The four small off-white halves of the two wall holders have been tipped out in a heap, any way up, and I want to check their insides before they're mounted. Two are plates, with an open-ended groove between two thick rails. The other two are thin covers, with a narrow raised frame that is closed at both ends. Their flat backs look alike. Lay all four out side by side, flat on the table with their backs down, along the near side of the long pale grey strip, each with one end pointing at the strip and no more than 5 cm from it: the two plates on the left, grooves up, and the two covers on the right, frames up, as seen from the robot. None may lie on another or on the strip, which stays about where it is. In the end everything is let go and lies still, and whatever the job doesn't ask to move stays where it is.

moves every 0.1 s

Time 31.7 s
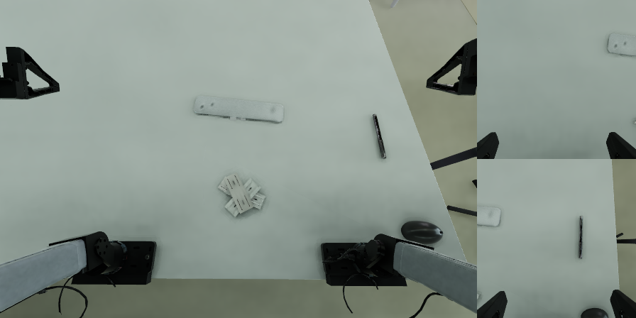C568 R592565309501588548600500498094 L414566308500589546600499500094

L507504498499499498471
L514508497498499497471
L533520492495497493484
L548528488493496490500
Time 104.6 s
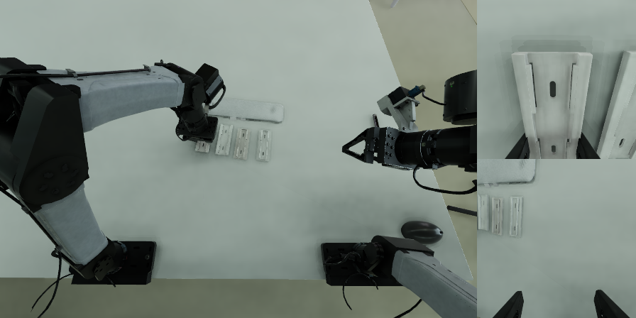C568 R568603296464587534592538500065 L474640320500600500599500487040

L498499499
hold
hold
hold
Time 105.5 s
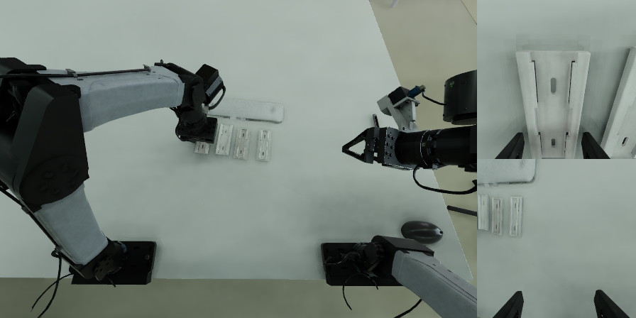C568 R568603296464587534592538500065 L473640320499600499599500488051

hold
L501499502
L501499502
L501498501
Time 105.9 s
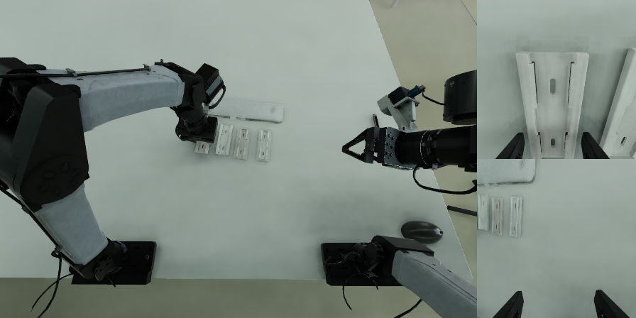C568 R568603296464587534592538500065 L474640320500600500599500488051

L500497500
L500491500
L500485500
L494469498502499498500
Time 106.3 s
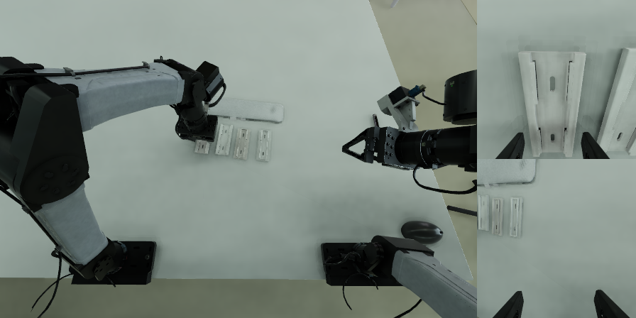C568 R568603296464587534592538500065 L474638320499600499599501488051

L488456495503498496500
L469443486509495490500
L452435480515491484500
L443441476519490482500
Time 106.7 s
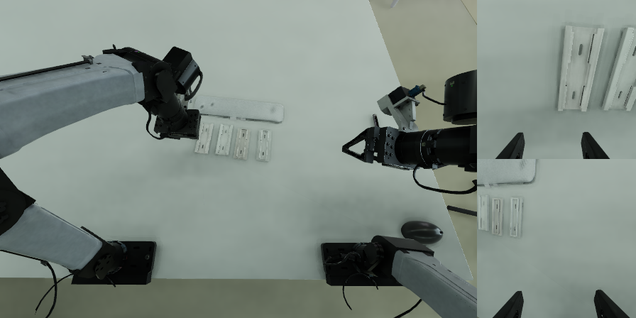C568 R568603296464587534592538500065 L462623315506600507600494496051

L451447482523491482500
L472464491521495485500
L485476496517498488500
L497488502511501492500
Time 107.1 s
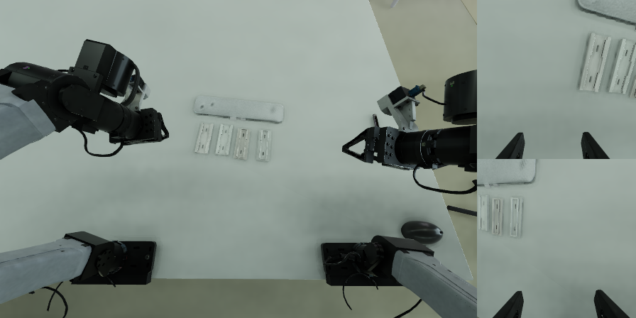C568 R568603296464587534592538500065 L450611309515595526598483504051

L502495504507502495500
L505496504505503496500
L504497503505503496500
L504497502504503497500
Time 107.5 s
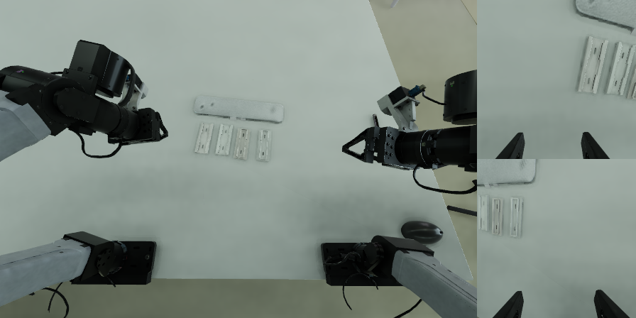C568 R568603296464587534592538500065 L450611310517595528598481504051

L503497502504503497500
L502496503504502497500
L502496503503501498500
L501497502
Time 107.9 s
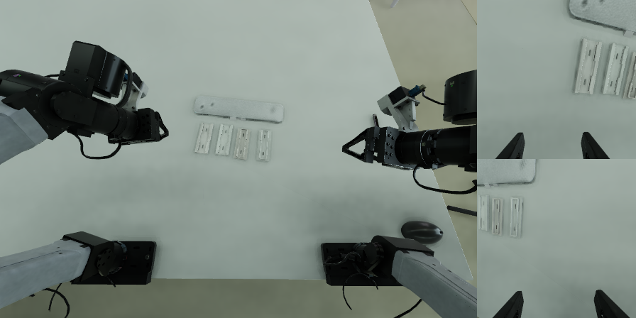C568 R568603296464587534592538500065 L450610310520593530598479501051

hold
hold
hold
hold
